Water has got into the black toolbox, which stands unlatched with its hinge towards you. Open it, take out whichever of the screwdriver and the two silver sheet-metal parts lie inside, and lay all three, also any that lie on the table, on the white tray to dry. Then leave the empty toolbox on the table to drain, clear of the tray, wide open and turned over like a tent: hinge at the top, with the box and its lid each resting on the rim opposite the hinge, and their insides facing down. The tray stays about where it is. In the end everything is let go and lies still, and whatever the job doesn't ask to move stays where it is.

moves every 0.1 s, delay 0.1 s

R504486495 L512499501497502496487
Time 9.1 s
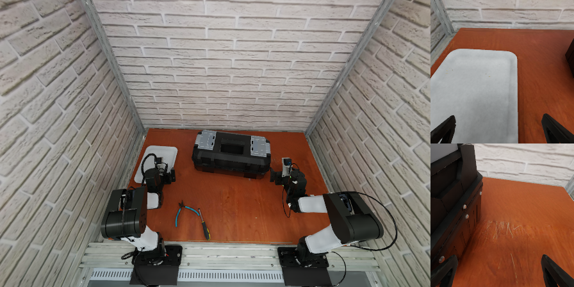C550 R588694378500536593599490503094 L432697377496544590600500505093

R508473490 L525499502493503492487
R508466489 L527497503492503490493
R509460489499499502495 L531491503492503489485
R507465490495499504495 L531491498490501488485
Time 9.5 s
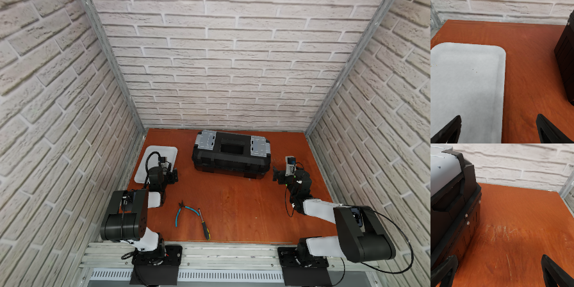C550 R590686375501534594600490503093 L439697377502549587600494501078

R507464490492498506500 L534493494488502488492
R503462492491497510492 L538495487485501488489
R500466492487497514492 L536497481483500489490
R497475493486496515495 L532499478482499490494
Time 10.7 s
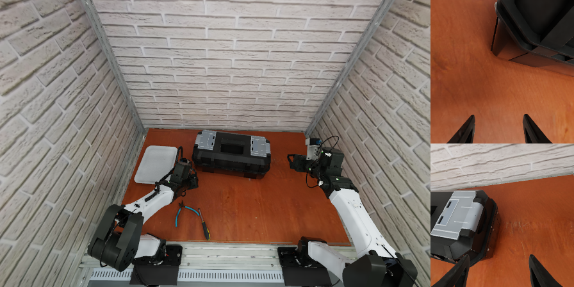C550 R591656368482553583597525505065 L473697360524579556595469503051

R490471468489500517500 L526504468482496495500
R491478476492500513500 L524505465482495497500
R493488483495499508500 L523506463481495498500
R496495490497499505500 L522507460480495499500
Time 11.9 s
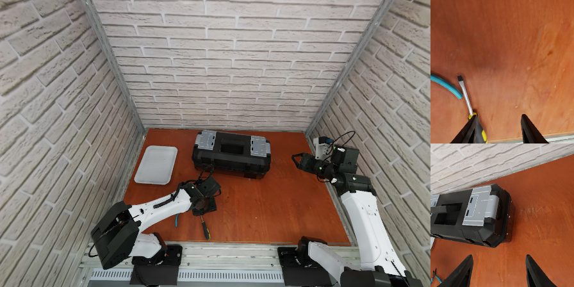C550 R589647360473558577591541501059 L494699323521597515595476521047

L481498453486491517500
L481497465489492515500
L482505476493493513500
L484512484495494511500
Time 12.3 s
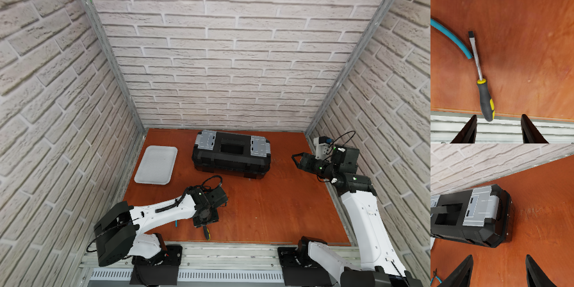C550 R589647360473558577591541501059 L493699311511599504596488526047

L485516488496496509500
L485518489497497509500
L486516491497497507500
L489513493498498506500
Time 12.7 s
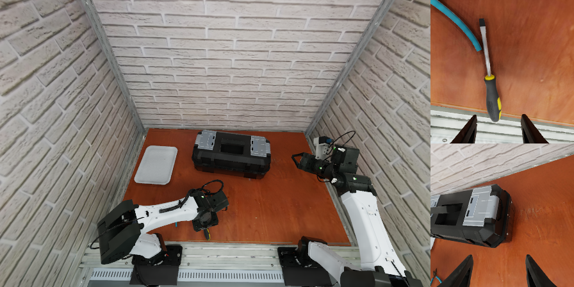C550 R589647360473558577591541501059 L492702308507600502595493529047

L489512493498498506500
L489512493498499506500
L489512492498499507500
L489511493498499506500
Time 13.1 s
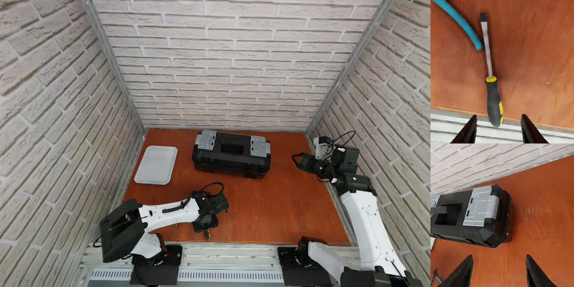C550 R589647360473558577591541501059 L491705307506600501595494530047

L489508494498499506500
L488505495498499506500
L488504495498499506500
L488503495498499506500
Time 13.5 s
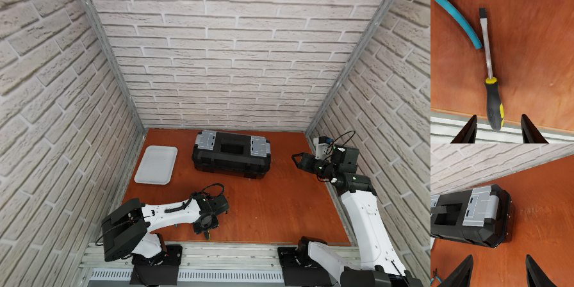C550 R589647360473558577591541501059 L492707306506600501595495530047

L488503495498499506500
L488503495498499506500
L490502496499499505500
L492501497499500504500
L496501498
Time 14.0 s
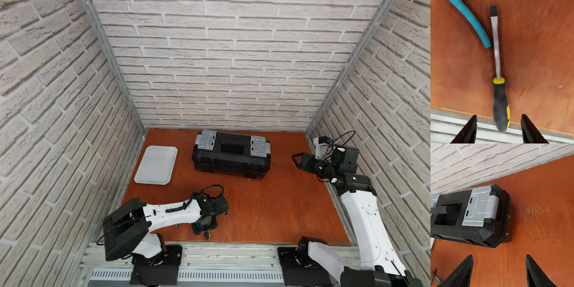C550 R589647360473558577591541501059 L490708305502600499595498531047

L498500500
hold
hold
hold
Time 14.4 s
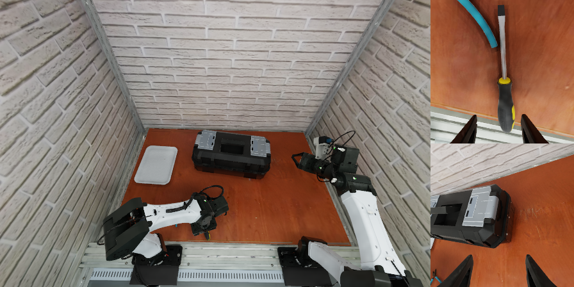C550 R589647360473558577591541501059 L488708305500600499595501531047

hold
L503502502501497499500
L505505503501493499500
L506510503501493499500
L506513503501494499500
L505514502501496498500
L505509502501497498500
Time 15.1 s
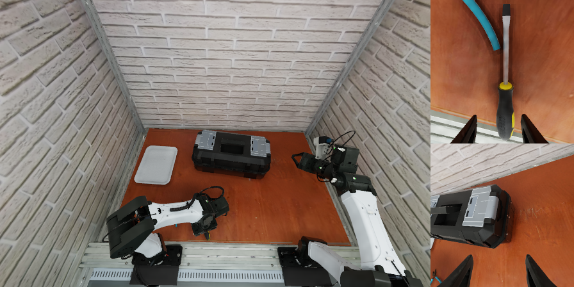C550 R589647360473558577591541501059 L488711305498600498593502536047

L506508503501498497500
L506508503501499497500
L505510502
L504510501
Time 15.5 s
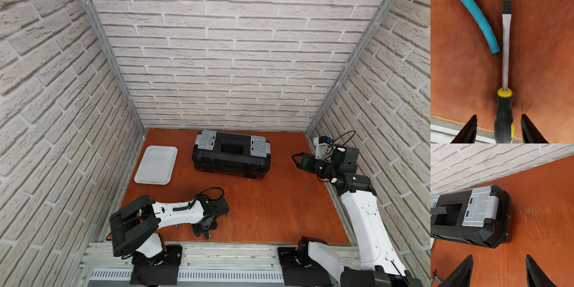C550 R589647360473558577591541501059 L489713305499600499593502537047

L505509502
L505505502
L505503502
L504501502
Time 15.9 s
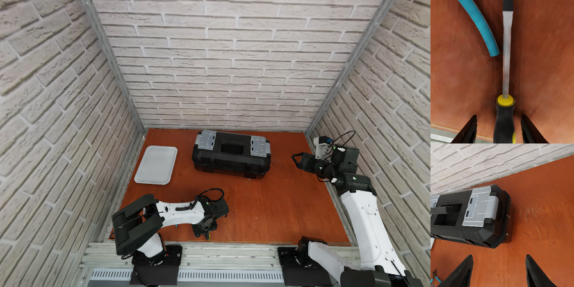C550 R589647360473558577591541501059 L489715305499600499593501537047

L503501501
L503501501
L503501501
L502501501
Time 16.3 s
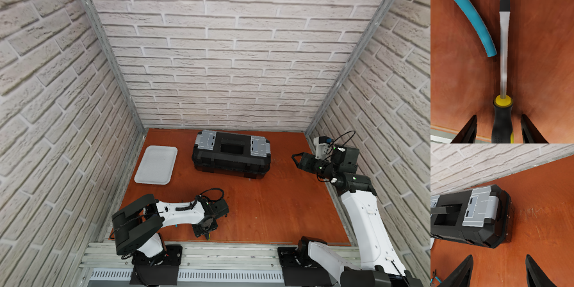C550 R589647360473558577591541501059 L489716306500600499593501537047

L501501500500499499490
L501501499500499500490
L501500499500499500494
hold
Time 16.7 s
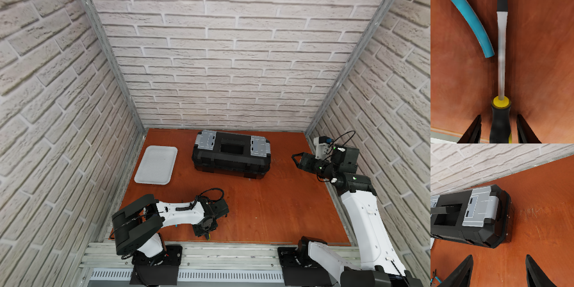C550 R589647360473558577591541501059 L490716306500600500592500538038

hold
hold
L500500500500501500462
L500500500500501500462
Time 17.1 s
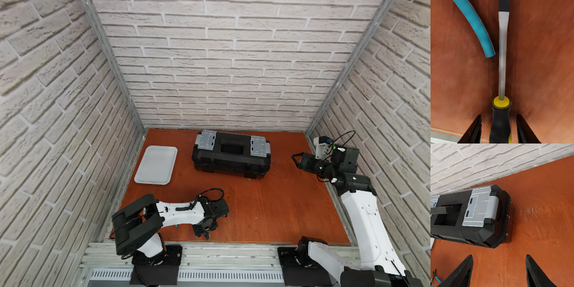C550 R589647360473558577591541501059 L490716306500600500592500539037

L499500499499501500478
L500500500500501500479
L500500500500500500479
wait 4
L500481500
L500462500
L497446513500502500490
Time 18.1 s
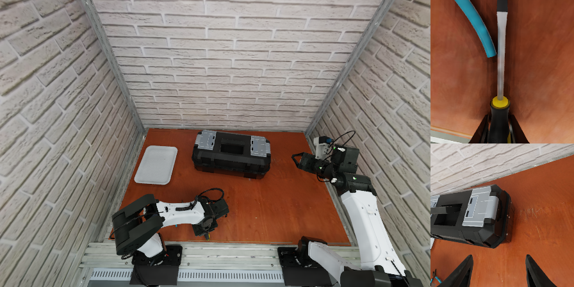C550 R589647360473558577591541501059 L489715306499600499592501539022

L495437526501505498490
L484454534500507500490
L475472536498509502490
L473484535498512503490
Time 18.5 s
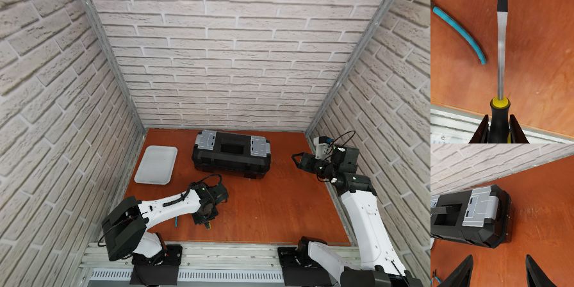C550 R589647360473558577591541501059 L489699315503600501593497538022

L484489524498511502490
L486491525499512500490
L483491528500511499490
L477490536501510499490
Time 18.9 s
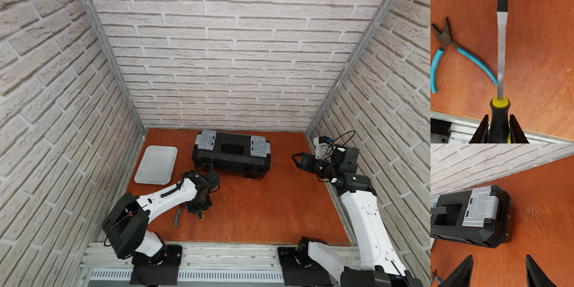C550 R589647360473558577591541501059 L483697322500600499595501531022

L484490529501509499490
L482491525501511499490
L476491525501511499490
L467491529501510499490
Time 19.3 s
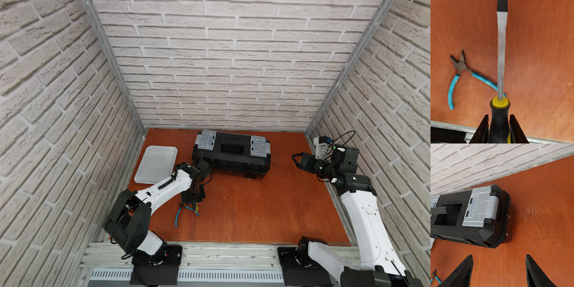C550 R589647360473558577591541501059 L475696332500600498597501524022

L477492523502508499490
L478492522502510499490
L475492523502510499490
L467491529502510499490
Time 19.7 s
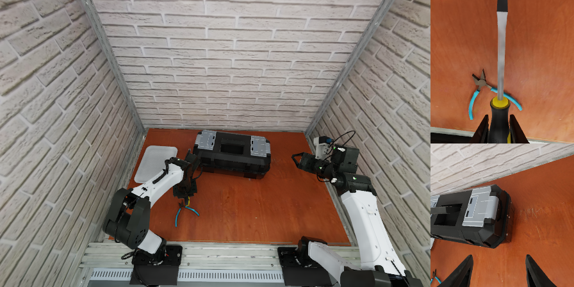C550 R589647360473558577591541501059 L467695337500600497598501520022

L474492524502508499490
L476492524502509499490
L474492525502510499490
L467492531503509499490
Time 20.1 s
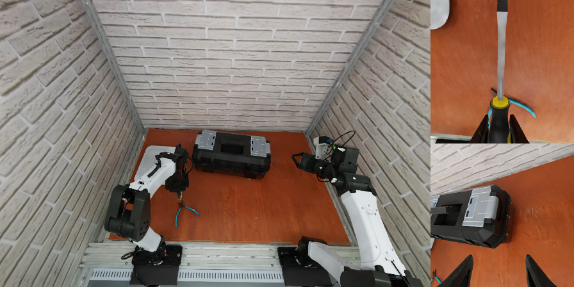C550 R589647360473558577591541501059 L458695344500600497599500514022

L475493525503507499490
L477493525503508499490
L476493528502509499490
L469493535502508499490
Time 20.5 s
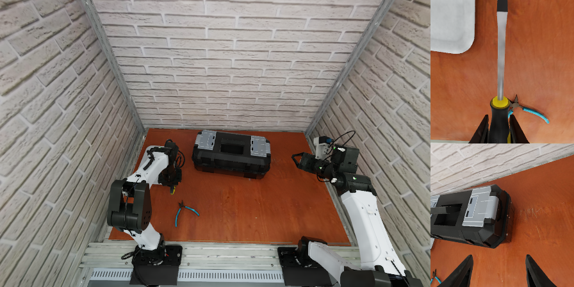C550 R589647360473558577591541501059 L449694352500600497600500508022

L475493528503506500490
L478494527503507500490
L478494529502507500490
L472494539502506500490
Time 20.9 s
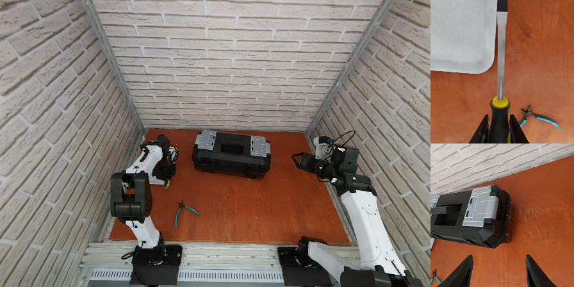C550 R589647360473558577591541501059 L441694359500600497600500504022

L476495530502504500490
L476497526502505500490
L475498525502505500490
L469500534502505500490
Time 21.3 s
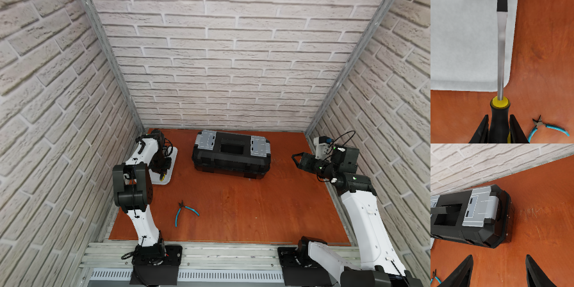C550 R589647360473558577591541501059 L434694369501600497600499500022

L475500527502504500490
L474503523502504500490
L472506520501505500490
L465508527502505500490
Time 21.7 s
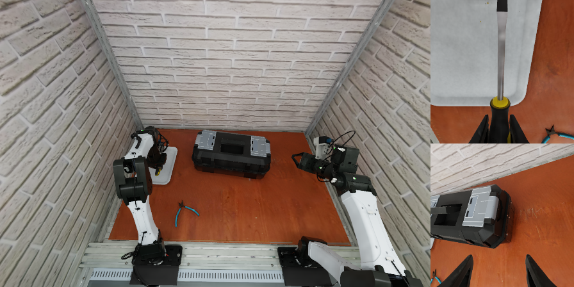C550 R589647360473558577591541501059 L426696377501600497600499496022

L472507521502503500490
L478514515502503500490
L485517511502503500490
L485520514503503500490
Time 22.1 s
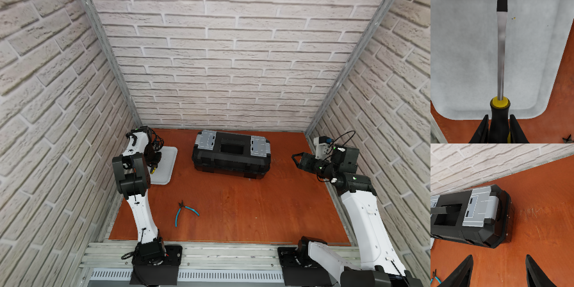C550 R589647360473558577591541501059 L418701381500600496600499494022

L487523513503501500490
L490520511504501500490
L493516510504500500490
L495514507504500500490
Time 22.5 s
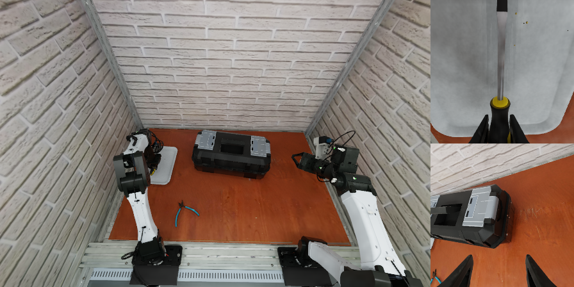C550 R589647360473558577591541501059 L416707383501600496600499492022

L496514507503500500490
L496512505
L496511506
L496512505
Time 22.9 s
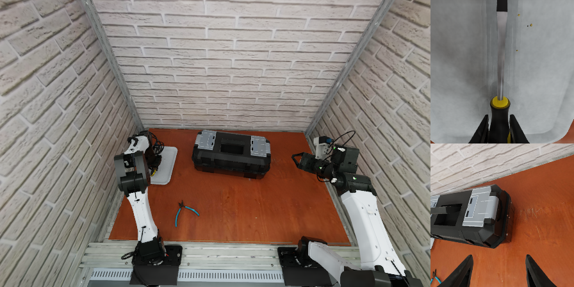C550 R589647360473558577591541501059 L416710384500600497600499492022

L496513504
L496511504
L496507504
L496504504
